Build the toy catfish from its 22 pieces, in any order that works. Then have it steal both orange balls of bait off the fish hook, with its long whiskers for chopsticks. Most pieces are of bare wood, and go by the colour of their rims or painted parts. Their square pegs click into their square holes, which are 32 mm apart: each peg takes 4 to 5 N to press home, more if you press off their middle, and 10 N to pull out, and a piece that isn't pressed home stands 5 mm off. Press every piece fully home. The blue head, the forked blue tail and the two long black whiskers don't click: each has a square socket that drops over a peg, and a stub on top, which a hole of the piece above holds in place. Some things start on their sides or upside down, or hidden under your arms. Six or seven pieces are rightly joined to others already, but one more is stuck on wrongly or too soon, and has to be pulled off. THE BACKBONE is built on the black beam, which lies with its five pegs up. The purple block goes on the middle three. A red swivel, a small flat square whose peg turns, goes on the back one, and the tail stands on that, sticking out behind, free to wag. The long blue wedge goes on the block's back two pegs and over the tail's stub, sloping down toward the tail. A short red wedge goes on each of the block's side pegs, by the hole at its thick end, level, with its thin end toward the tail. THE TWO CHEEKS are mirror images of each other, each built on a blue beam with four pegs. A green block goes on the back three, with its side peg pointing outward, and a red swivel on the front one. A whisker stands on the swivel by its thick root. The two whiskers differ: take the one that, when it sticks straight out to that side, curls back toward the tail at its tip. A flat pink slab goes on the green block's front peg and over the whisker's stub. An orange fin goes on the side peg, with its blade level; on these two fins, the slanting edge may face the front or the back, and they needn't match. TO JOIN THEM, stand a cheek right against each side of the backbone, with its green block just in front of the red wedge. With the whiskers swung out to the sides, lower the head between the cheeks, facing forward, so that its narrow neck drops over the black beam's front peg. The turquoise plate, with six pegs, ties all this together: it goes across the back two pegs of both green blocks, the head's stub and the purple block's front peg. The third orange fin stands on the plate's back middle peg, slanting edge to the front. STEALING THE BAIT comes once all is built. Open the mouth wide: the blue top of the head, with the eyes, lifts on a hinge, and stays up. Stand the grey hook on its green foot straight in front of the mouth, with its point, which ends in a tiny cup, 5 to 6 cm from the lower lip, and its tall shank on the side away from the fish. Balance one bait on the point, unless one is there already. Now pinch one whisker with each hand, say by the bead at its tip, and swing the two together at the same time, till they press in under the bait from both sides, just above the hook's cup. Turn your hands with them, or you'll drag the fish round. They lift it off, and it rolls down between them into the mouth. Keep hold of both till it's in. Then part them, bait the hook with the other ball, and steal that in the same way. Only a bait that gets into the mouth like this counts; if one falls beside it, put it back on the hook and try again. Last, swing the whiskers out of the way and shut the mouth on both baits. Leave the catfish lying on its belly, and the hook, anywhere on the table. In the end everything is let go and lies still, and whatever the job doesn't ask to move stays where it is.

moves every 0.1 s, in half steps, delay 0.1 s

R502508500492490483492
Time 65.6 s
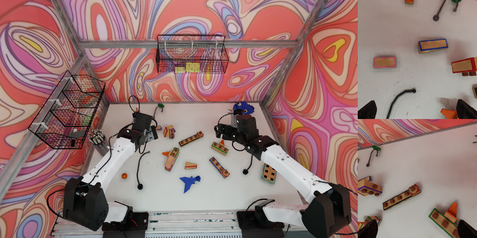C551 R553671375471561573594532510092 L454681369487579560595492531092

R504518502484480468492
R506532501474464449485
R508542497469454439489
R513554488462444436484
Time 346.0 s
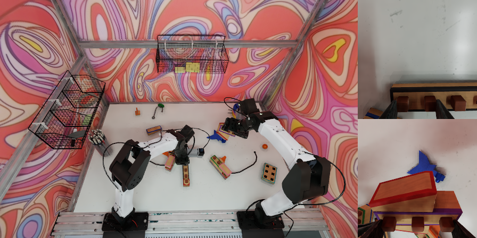C551 R563680377475589539593534483077 L507715349526597500502500400044

L506496499
L504496500
L504498500
L504498502
L504498502
L504498500
L504498500
L504496500
L504498500
L504498500
L504502500
L504510500
L504510500
L504516498
L504520496
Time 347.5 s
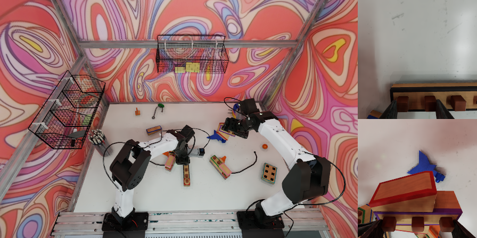C551 R563680377475589539593534483077 L508715349526596501502500400044

L502516496
L502512496
L502506496
L502504496
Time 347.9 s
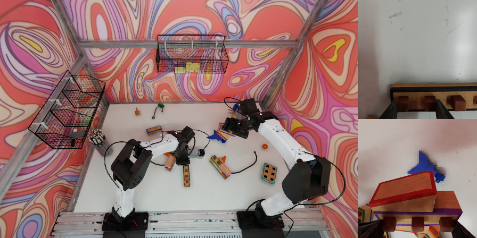C551 R563680377475589539593534483077 L508717349526596501502500400044

L500504496
L500504496
L500504496
L500504496
L500504496
L500504496
L500502496
L500502496
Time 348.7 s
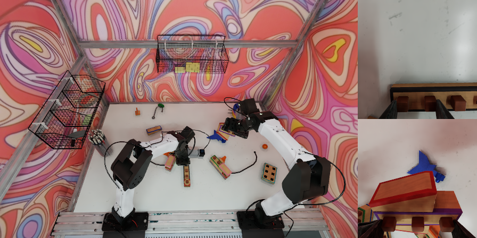C551 R563680377475589539593534483077 L508717349527596501502500400044

L500502498
L498502498
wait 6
L498502498500500500516
L498502498500500500516
L498502498500500500515
L502496502
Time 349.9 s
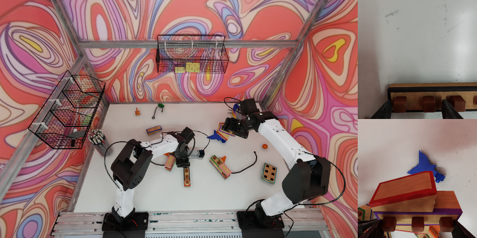C551 R563680377475589539593534483077 L508718348526596500502499400059

L502492504
L502492504
L501460508505500495500
L499426512509500493500
R478492468500490498490 L485392512509496493500
R458484436499478494490 L475362511509492493500
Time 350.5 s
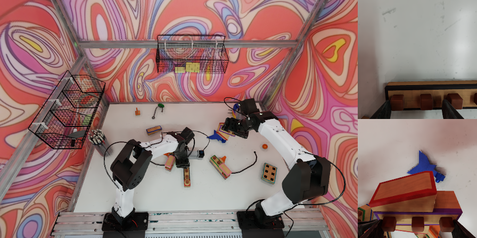C551 R563680377475589539593534483077 L507715347526596500502499400059

R431494391492454485490 L430362506510474497500
R409504358485434476490 L383380498504456504500
R410528353476420467490 L344408490501438508500
R421550360469416457490 L325432486501426510500
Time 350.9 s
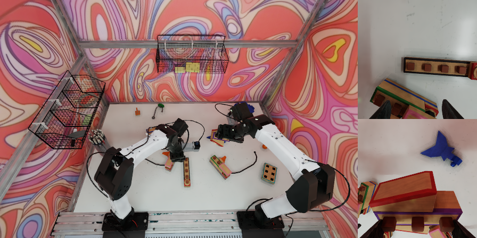C551 R548678360472591529596527509077 L496695349529595509517504402059

R443558372468414451490 L325448486501420512500
R452560381470412449490 L332454491503416512500
R458552386474410451490 L363466496503430510500
R465546387476408450490 L389480497503444508500
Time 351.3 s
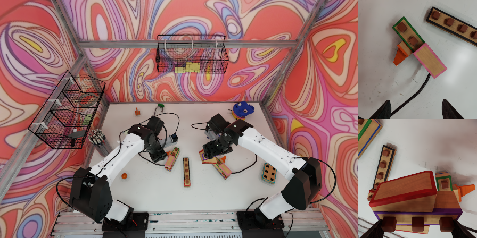C551 R536687342485599506587510549077 L471689347520596520554506416059

R475552390476406450490 L431496498499466508500
R490558394476408448490 L462504500499480506500
R536570415477430454490 L480500504501490506500
R575576437481450462490 L484498504500492504500
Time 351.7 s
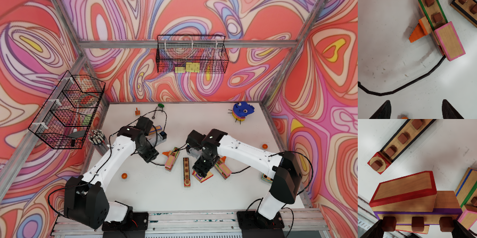C551 R528696326505600495557501582077 L464689346516597520563505423059

R586572462485472472490 L485496506502492504500
R570560480489484479490 L485496506502494504500
R536546496495492491490 L485496506502494504500
R522548497497494492490 L487494506502494504500
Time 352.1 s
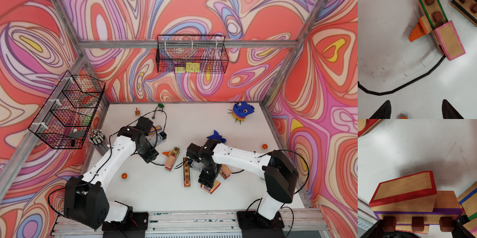C551 R538707322517598490549500587077 L464689346516597520564505423059

R519546494495494491490 L487494506502494504500
R519544492493496491490 L487494506502494504500
R521532489493496491490 L487494506502494504500
R523520489493498491490 L487494506502494504500
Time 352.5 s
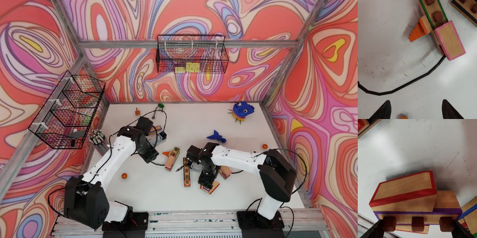C551 R538712322516598491548500587077 L464689346516597520564505423059

R523510487493498489490 L487496506502494504500
R525508487493498489490 L491494505502496504500
R526508485492498487490 L494494503
R526508485492498487490 L496494502
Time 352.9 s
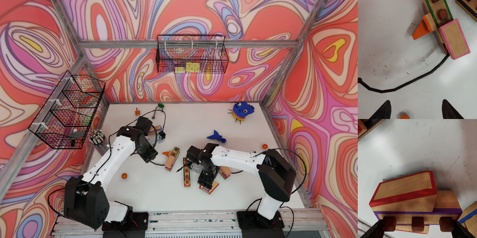C551 R537713323515598492548500587077 L463689346514597521565507425059

R526508485490498487490 L498494502
R526508485490498487490 L498494502
R526508485490498487490 L498494502
R526508485491498489490 L500494502
R526506485491498489490 L500494502
R526508485490498487490 L500494504
R526508485490498487490 L500494504
R526508485491498489490 L500494504
R511504495493498489490 L500494504
R496500504493498491490 L500494504
R498500504493498491515 L500494504
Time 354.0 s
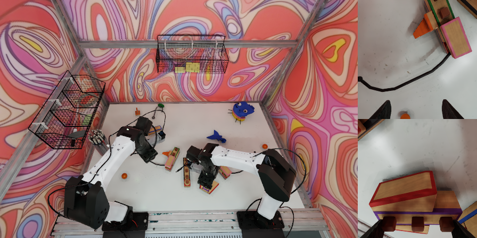C551 R536713323516598491548500588077 L462689346513597520566507425059

R504500498493498491515 L500494504
R517500488493498489514 L500496502
R520502486491498489500 L500498500
R522502485491498489500
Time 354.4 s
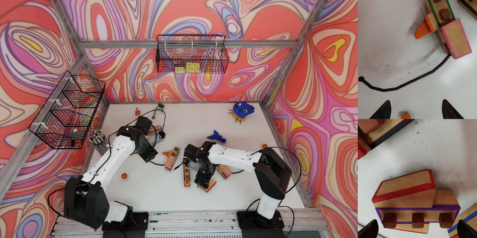C551 R534713325515599492548500587091 L462689346513597521566507425059

R522502485491498489500
R519482488493498489500
R515464488493498489500
R511432491500498502500
R514410486505500511500
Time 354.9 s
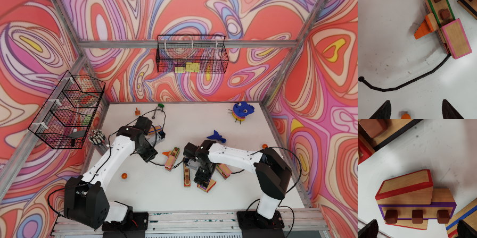C551 R532709326513599494548499587091 L462689346513597521566507425059

R524424479511500521500
R525444477515502528500
R527502477506500515500
R522546481496500502500
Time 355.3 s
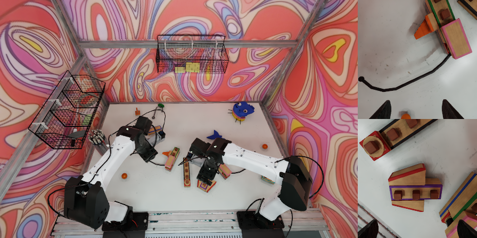C551 R535698324498600504549497587091 L462689346513597521566507425059

R509550491491500495500
R505538491491500495500
R507522491491500495500
R511518489491500495500
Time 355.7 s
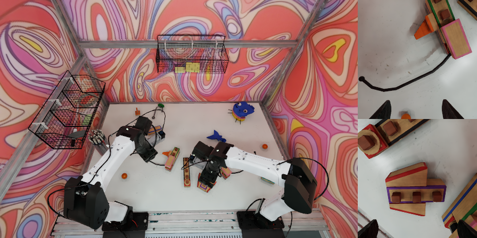C551 R534702325497600504549497587091 L462689346513597521566507425059

R514518486491500493500
R516518484489500493500
R518518484489500491500
R518518484489500491500
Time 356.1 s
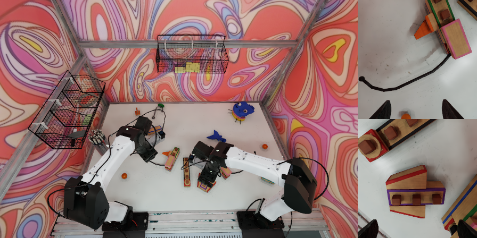C551 R534702325497600504549498587091 L462689346513597521566507425059

R518518484489500491500
R518518484489500491500
R518516484489500491500
R518516482489500491500
R518516482489498491500
R518516484489498491500
R518516484491500491500
R511530491489500491500
R505542495489500491500
R504546498489500491500
R505544495491500493500
R509540491491500495500
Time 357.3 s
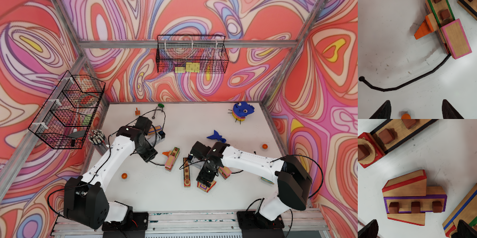C551 R532707327498600504550498587091 L462689346513597521566507425059

R513540488491498493500
R514540486491498493500
R514534486491498493500
R516532486491498493500
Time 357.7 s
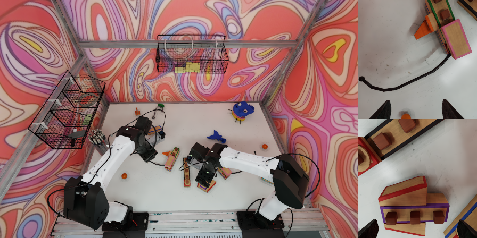C551 R532710327498600504550498587091 L462689346513597521566507425059

R516532486491498493500
R518536484491498493500
R518532484489498491500
R518524484491498491500
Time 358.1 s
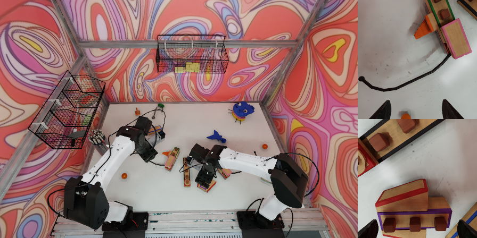C551 R532712327498600504550498587091 L462689346513597521566507425059

R516518486491498493500
R516516486491498493500
R518516484491498493500
R518516484491498493500
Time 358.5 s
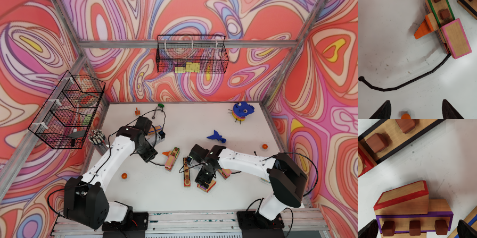C551 R532712327497600504550498587091 L462689346513597521566507425059

R518516484491498493500
R520516484489498491500
R520516482489498491500
R520516482489498491500
R520516482489498491500
R520516482491498491500
R520516482489498491500
R520516482489498491500
R520516482489498491500
R520516482489498491500
R520516482489498491500
R518514484491500493500
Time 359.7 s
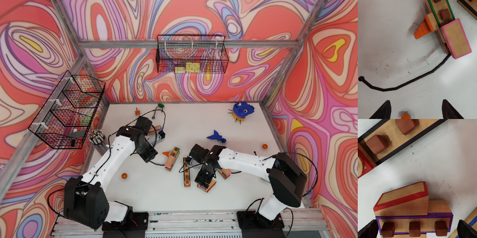C551 R532713327498600503550499587091 L462689346513597521566507425059

R516510486493500493500
R511504491496500496500
R507502493
R505502495
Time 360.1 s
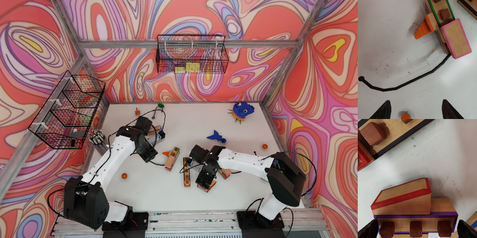C551 R533714326499600501550500587091 L462689346513597521566507425059

R505502495
R505502495
R505502495
R505502495
R505502495
R505502495
R506500497
R504500498
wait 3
R502500498500500498460
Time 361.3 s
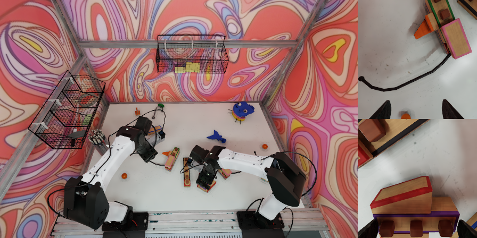C551 R534714326500600500550500587084 L462689346513597521566507425059

R502500498500500498460
R500500500500500498460
R500500500500500498460
R500500500500500498460
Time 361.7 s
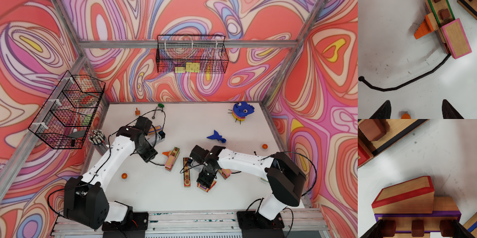C551 R534714326500600500550500587077 L462689346513597521566507425059

R496464502502500502490 L484484500504486498500
R493430507505500505490 L468466498506472497500
R479394512504492504490 L447456498506456497500
R462370521505482505490 L437454497504444498500
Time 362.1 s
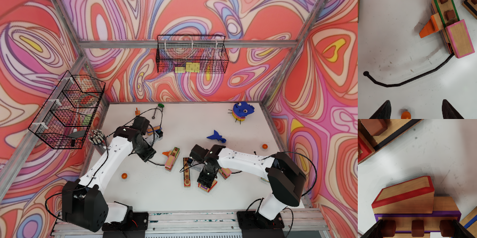C551 R532706327500600500549500587077 L457685346512596526575508435059

R418386540504452504490 L440460501502448498500
R385422554502426500490 L446464502502456498500
R375482553497414494490 L466486500498472500500
R384518544497412494490 L484506500494486501500
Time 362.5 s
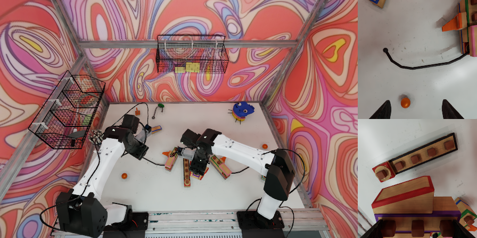C551 R515695337497600502526499597077 L450682346507596528587508451059

R438540517497438494490 L496508500494494501500
R472548499498460498490 L498506500494496501500
R493528489500478500490 L498506500494496501500
R489512493502488504490 L498506500494496501500
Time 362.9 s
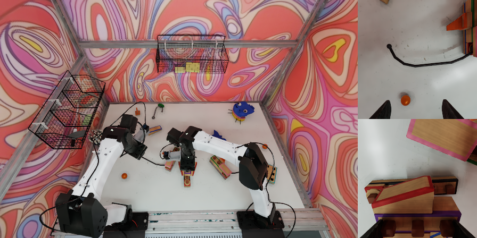C551 R510704339502600498502502600077 L450682346507596528587508452059

R480498498505492507490 L498506502
R480494498505494507490 L498506502
R484494498503496506490 L498506502
R485494496503496506490 L498504502
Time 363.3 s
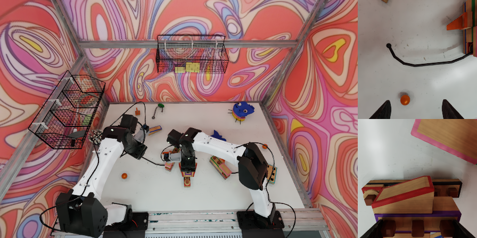C551 R510704339501600499500501600077 L450682346507596527588507452059

R485494496503496506490 L498504502
R485494496503496506490 L498504502
R485494496503498506490 L498504502
R485492496503498506490 L498504502
R487492495 L498502502
R490492497
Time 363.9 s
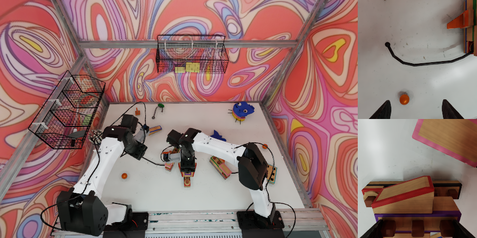C551 R509704339501600499499501600077 L450683345506597525588506453059

R490492497 L498494504
R490492497 L498494504
R490492497
R490492497
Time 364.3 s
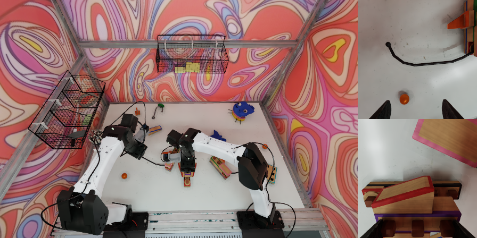C551 R509704339501600499499501600077 L449683346506596525588506453059

R490492497
R490492497
R492492497
R494492499
R496492500
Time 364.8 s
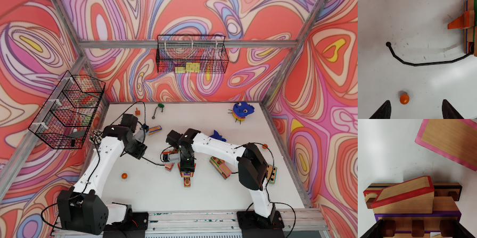C551 R508704339500600499499501600077 L449683346506597525588506453059

R498492500
R498492500
R498492500
R498492500
R498492500
R498492500
R498494500
R500494502
R500494502
R500494502
R500494502
R500500500
R502506500
R502506498
R502508498
R498506500
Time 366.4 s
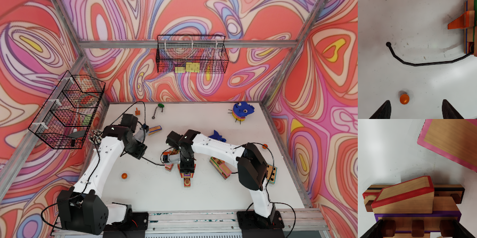C551 R508706338500600499498501600077 L449683346506597525588506453059

R498504500
hold
hold
R500496500
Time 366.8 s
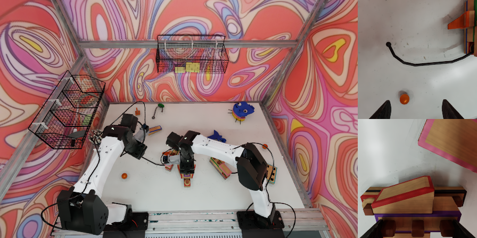C551 R508707338499600499498501600077 L449683346506597525588506453059

hold
R500496500
R500494500
R500494500
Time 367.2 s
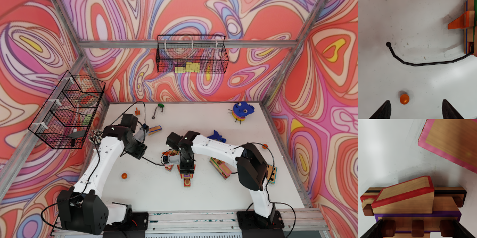C551 R508707338499600500498500600077 L449683346506597525588506453059

R500494500
R500494500
R500494500
R500496502
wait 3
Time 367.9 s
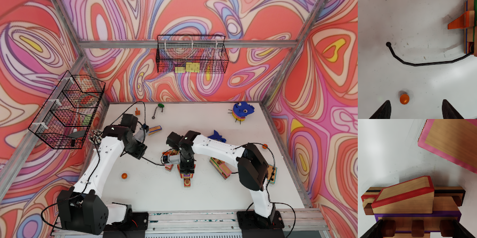C551 R508707338499600500498500600077 L449683346506597525588506453059

hold
R502500498
R504502498
R504502498
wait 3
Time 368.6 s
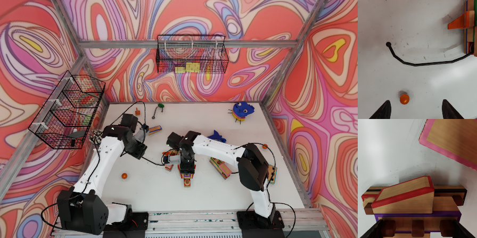C551 R508707338499600500499500600077 L449683346506597525588506453059

R502500498
hold
hold
hold
hold
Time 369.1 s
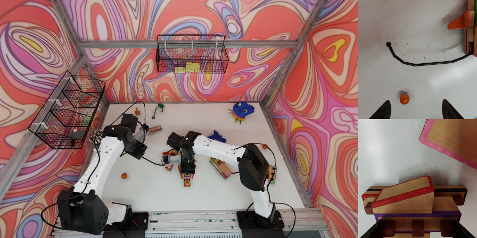C551 R508707338499600500499500600077 L449683346506597525588506453059

hold
R500508498
R500516500498500496490
R502520500
R500522500497500494490
R502524500495500495490
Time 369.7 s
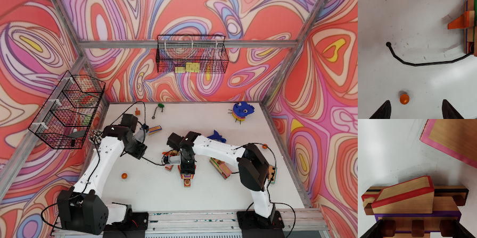C551 R508707338499600500499500600077 L449683346506597525588506453059

R502524500495500493490
R502524500495500493490
R502524500495500493490
R502524500497500494490
R502524500
R500520500500500498490
R498518502500500500490
R504530498500500496490
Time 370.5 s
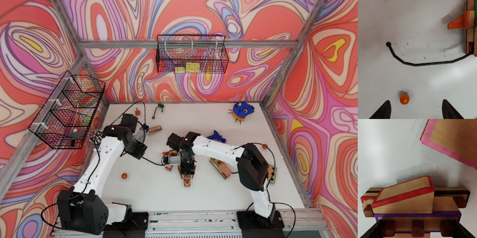C551 R508709337499600500499500600077 L449683346506597525588506453059

R507538495497498492490
R513546492495498489490
R521556488492498485490
R526566485490498483490
R530576480488498479490
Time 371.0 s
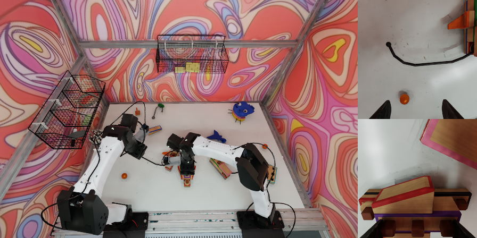C551 R508710337499600500499500600077 L449683346506596525588506453059

R536584478485498476490
R541590475483498472490
R547600470480500470490
R553606468480500466490
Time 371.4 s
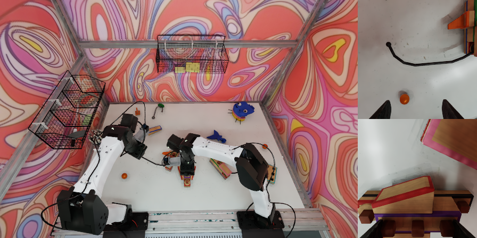C551 R508710337499600500499500600077 L449683346506596525588506453059

R558616463478500464490
R564624458475500461490
R562622461475500461490
R562620461475500463490
R549600470480500468490
R536576478485500476490
R524556485490500483490
R517538490493500489490
R508518497497500494490
R498498502500500500490
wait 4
R500500502500500500515
R500500502500500500515
R500500502500500500514
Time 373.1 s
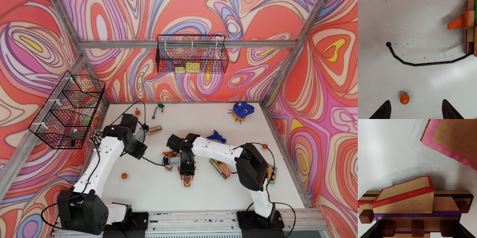C551 R508710337499600500499500600090 L449683346506596525588506453059

hold
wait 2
R496472502502500502500
R495442505504500504500
R521426504505506505500 L523500511497482494500
